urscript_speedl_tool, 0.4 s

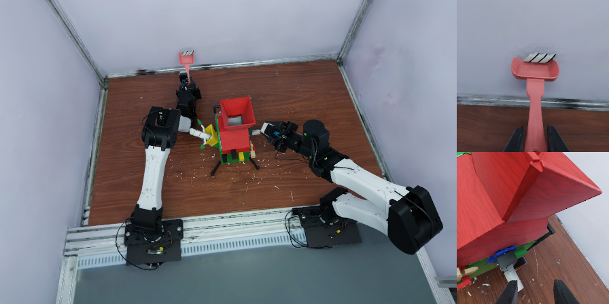R 114 752 480, -72 27 63, 43 -54 72, 29. L -197 879 818, -11 -1 99, 99 -4 11, 18. Camera 936, -2 89 46, 100 2 0

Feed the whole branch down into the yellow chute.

speedl(in_tool([0.000, 0.000, 0.000, 0.00, 0.00, 0.00]), a=5) # right
rq_move(171) # right
speedl(in_tool([0.017, -0.003, -0.040, 0.01, 0.01, 0.00]), a=5) # left
rq_move(255) # left
